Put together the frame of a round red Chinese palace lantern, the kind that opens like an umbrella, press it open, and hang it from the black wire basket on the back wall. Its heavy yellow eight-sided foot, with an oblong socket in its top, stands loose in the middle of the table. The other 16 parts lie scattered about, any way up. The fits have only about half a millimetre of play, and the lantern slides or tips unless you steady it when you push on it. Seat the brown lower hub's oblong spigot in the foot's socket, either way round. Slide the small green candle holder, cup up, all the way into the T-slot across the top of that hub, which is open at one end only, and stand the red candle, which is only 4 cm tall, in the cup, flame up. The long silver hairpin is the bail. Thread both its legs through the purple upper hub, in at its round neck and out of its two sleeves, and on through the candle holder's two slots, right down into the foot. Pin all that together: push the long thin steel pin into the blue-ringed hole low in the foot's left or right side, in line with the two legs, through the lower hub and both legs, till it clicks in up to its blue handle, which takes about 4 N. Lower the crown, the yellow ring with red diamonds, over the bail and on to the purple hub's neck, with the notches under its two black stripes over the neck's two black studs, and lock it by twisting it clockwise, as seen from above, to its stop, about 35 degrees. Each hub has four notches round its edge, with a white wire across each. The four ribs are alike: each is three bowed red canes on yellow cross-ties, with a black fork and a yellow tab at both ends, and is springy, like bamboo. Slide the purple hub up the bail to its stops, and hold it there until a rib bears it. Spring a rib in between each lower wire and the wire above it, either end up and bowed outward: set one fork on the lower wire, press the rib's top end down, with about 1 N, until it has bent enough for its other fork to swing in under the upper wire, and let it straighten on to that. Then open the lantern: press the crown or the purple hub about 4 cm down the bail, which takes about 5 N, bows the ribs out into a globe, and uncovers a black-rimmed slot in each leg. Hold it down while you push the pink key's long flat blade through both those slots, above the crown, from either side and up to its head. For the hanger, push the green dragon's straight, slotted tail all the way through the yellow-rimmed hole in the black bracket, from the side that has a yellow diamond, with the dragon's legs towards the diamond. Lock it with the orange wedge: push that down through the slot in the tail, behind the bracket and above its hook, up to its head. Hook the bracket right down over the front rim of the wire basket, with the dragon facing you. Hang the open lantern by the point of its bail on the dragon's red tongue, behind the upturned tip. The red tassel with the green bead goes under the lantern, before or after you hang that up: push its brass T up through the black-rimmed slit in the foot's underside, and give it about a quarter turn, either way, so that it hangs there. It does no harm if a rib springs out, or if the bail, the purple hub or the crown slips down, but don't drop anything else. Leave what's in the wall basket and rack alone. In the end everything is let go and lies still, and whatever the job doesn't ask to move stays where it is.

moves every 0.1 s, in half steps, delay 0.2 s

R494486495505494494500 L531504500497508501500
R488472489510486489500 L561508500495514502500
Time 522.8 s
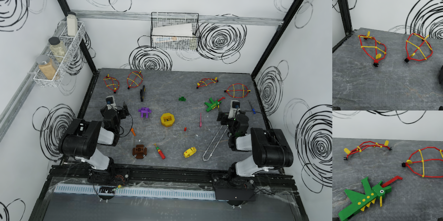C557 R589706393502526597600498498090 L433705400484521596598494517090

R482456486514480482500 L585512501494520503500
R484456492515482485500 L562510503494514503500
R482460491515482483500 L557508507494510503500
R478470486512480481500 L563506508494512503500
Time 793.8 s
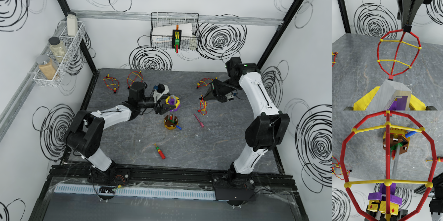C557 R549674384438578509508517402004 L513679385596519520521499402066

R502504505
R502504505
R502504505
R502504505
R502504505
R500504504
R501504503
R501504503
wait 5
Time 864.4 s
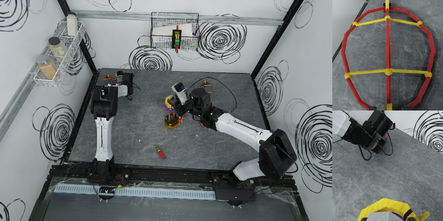C557 R509675386432538562567500574036 L418729446437557553577546543024

R496498500
R496498500
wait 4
R497498501501500503535 L500500500500500500476
R497498501501500503535 L500500500500500500476
R500500500500500500530 L500500500500500500492
R508512502497504496500
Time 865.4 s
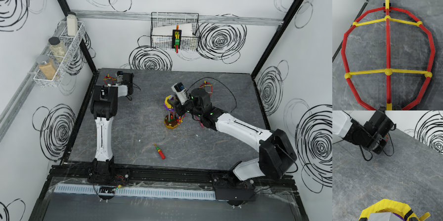C557 R508674386430535562566501575068 L418729446437557553577546543004

R512518504497504494500
R512516504497504494500
R510518503497504494500
R515524497491504491500 L500504482488500501496
R516532490487502486500 L500508466478498500496
R527520482487504486500 L508488446474492489496
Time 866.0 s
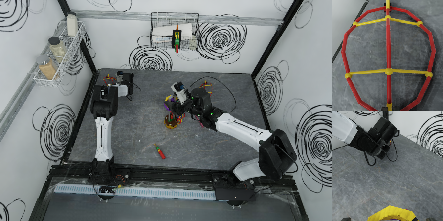C557 R507674385429535561566501576070 L418729446437557553577547543004

R537500476489504487500 L516472425473484477496
R535486480493506492500 L516472425475484478496
R553474480500516491500 L531460424479484471496
R572466488505526491500 L543452425483482467496
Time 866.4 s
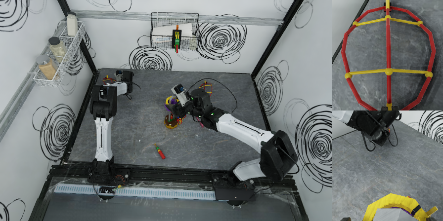C557 R510676382431543559566502575070 L419726442437564544577545545004

R569466493508526493500 L543454434487486469496
R575488485507530490500 L547452436487486469496
R582522481503532486500 L543452439490484468496
R589540476499534484500 L543448439492484469496
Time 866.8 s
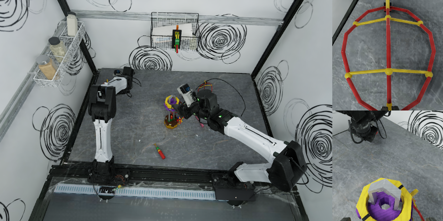C557 R518671380438542567573498569070 L424721434444575535579537549004

R594540483499536484500 L547444434492482464496
R592536491503540486500 L551438432491480461496
R579530500504536488500 L546442441492482467496
R579536514505538487500 L548438437493482465496
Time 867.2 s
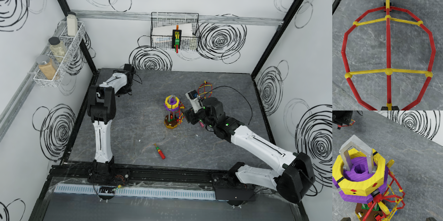C557 R531678376453547575582492557070 L430717428453584527579527555004

R579538525505542487500 L551436432492480462496
R564528524506534489500 L542440441493484469496
R563524535507536490460 L544436442494482468496
R562528546508538488460 L547438439495482466496
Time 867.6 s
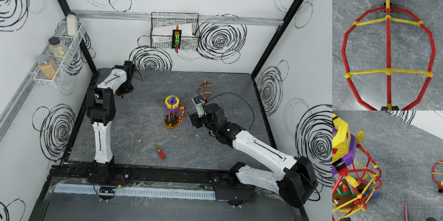C557 R540687377470551580589485543070 L436711422466592520577516561004

R556528545507536490476 L544442442493484469496
R557536547506538488500 L545438440494484468496
R556532554506538488500 L546436443494484468496
R555532555506538488500 L544438442494484468496
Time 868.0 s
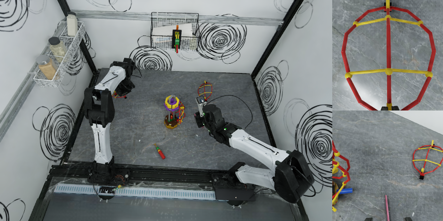C557 R548694382486554583593478530029 L442706416478596515573507568004

R554536557505536487500 L542436441496484469496
R547534561505536487500 L542436441496484469496
R544534568503534486500 L541434438496484469496
R530512559506528492500 L534444448496488473496
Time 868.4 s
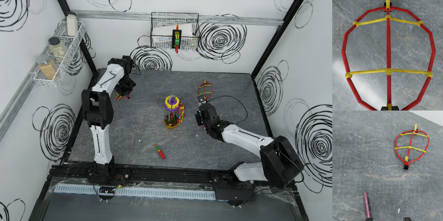C557 R555705389504558582594470516029 L447701411491599511568498574004

R524500567508526493500 L532446447496488473496
R520502574509526491500 L532448447496488473496
R524516584505530487500 L535446441495486470496
R524516567504526488500 L528452447495488475496
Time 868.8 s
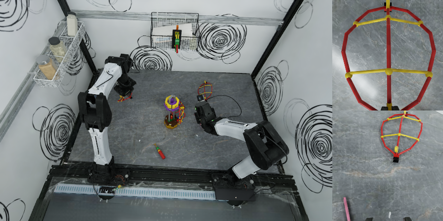C557 R558712397517560578593464507029 L452696406503600509562491578004

R523512568506524489500 L528456442492488476496
R520512574505522491500 L530462439489488474496
R518518586504524488500 L532464433488486471496
R519516568503520490500 L528466438490488477496
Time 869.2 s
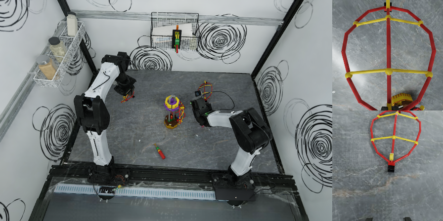C557 R560719408528560575591458499029 L456690402514599509555485582004

R519514564505516491500 L537458433489486469496
R521516563504514493500 L547452427486482461496
R524516562504512493500 L554448418485482456496
R525516551503508495500 L555448416484482458496
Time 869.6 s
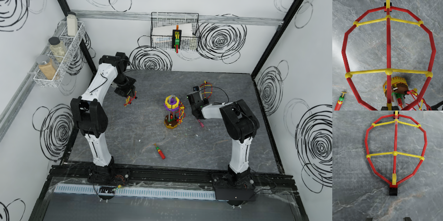C557 R560724419534559573590456493029 L461686396526596507546481587004

R524508537503506495500 L549452424486484461496
R519502532505504496500 L542460432488488467496
R514498530506502497500 L536466440490490472496
R513498527505502498500 L530470450492492476496
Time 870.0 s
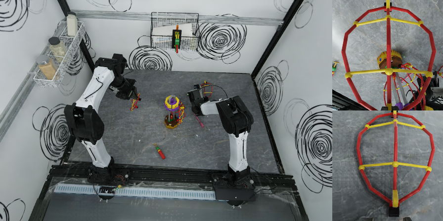C557 R564728424537559571589455491029 L467680388542590506534478591004

R511496526 L529472457493494478496
R508496524 L525474461494494481496
R507494522 L520478465497496485496
R505498521 L518480464497498485496
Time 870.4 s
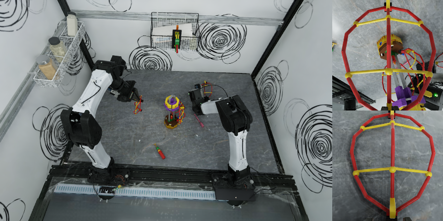C557 R565729426538559571588454490029 L470677384550587505528479594004

R505500521 L517480464497498487496
R505500521 L514482464497500487496
R506498519 L512484468498500490496
R504496518503502499500 L509486469499502493496
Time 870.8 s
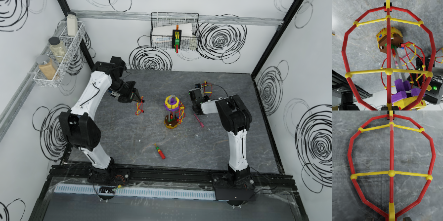C557 R566730426538558572588454490029 L471676382553585505525479594004

R504494518 L508488472499502493496
R503494515 L507490474501502494496
R505496512 L506490476501502494496
R505496512 L507490477
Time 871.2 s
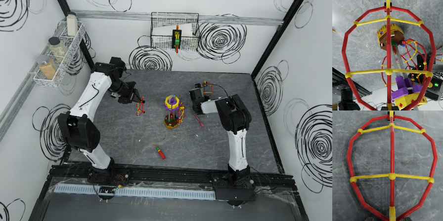C557 R566730427538558572588454490029 L472676381554584505525479595004

R505496512 L507488477
R504496509 L506488476
R504496505 L506488480
L505494487
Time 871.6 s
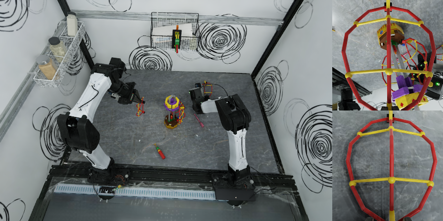C557 R566729429539558572588455489029 L472675380555584505525478594004

L502500492
L500504496
hold
hold
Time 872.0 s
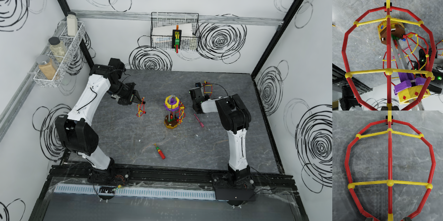C557 R566729429539558572588455489029 L473674378556583506525477594004

hold
hold
hold
hold
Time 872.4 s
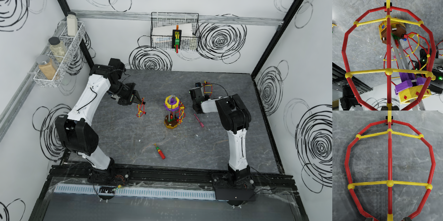C557 R566729429539558572588455489029 L473674378556583505525477594004

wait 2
R500502500500500500471
R500502500498500499471
R500502500500500500489
hold
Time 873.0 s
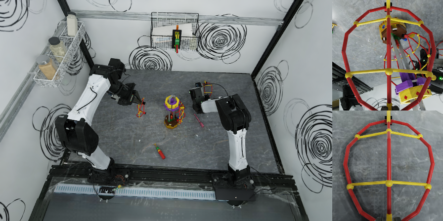C557 R566729429539557572588454489005 L473674378556583505525478594004

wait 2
R503486490493498496496 L521504511489500490496
R507470481488496494496 L544506520479502480496
R520444474490488488496 L560516536473502475496
R530420468494480486496 L568520542471504474496
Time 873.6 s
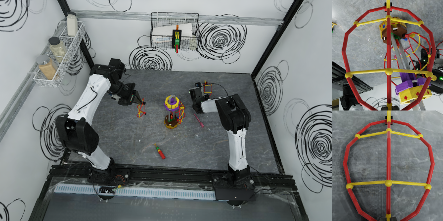C557 R566729429539558572588454489005 L474675379558581501524481595004

R534406468502474488496 L569516540471504474496
R536416460501468485496 L566512539476502476496
R536434453500462482496 L559512533482500479496
R526452455498464481496 L552508522486500484496
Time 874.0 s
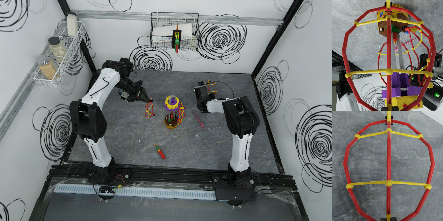C557 R574719423539557572584445498005 L483681387566574488525493597004

R519460454495458479496 L542506519491500486496
R515460454496454478496 L536504517496500491496
R517462441492450476496 L530502511499500493496
R519462433490448472496 L528500508501500494496
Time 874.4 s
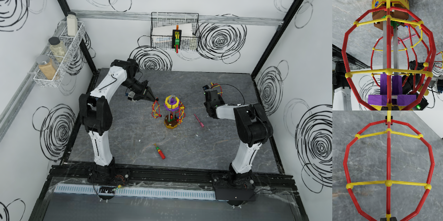C557 R581716414535558573575436515005 L489685389569570483525499597004

R504466457494458481496 L521496507501498494496
R500470453494460481496 L518500505
R501480442490458479496 L519502503
R502488440489464483496 L517504498
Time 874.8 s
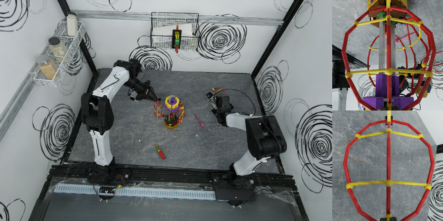C557 R586712405529558576563429531005 L491685390570569484524498597004

R501484433486462479496 L518504496
R495484427484456478496 L519506494
R493494435486464484496 L517502498
R489494434485462481496 L515502492497502496496
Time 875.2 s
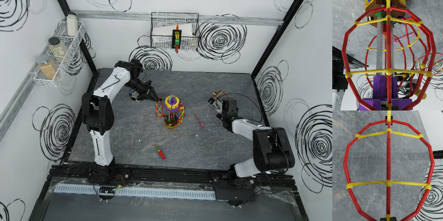C557 R590709395525560576549424544005 L493686390570569484524498597004

R482496430482460479496 L514502489
R480494417479456476496 L512502490
R476488416478454473496 L511500492
R469492416476452472496 L509494496
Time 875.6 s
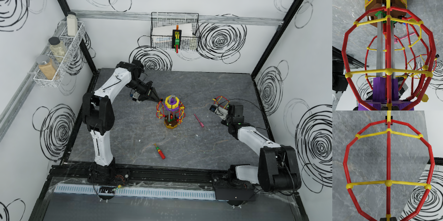C557 R591705386522561576532422554005 L494687390570569483525499597004

R465500416474452471496 L509494496
R460502416474452471496 L509494496
R457498417475452469496 L509494496
R457492422477454470496 L506494497
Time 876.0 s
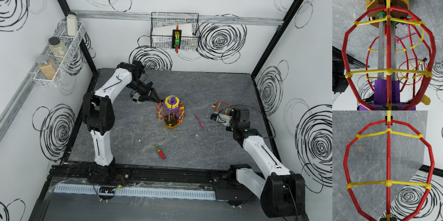C557 R589700376518564575509423563005 L494687389570569483525499597004

R461482428480456469496 L504494497
R462472433484460469496 L501494498
R465466437485464468496 L501496498
R464466439487468469496 L501496498
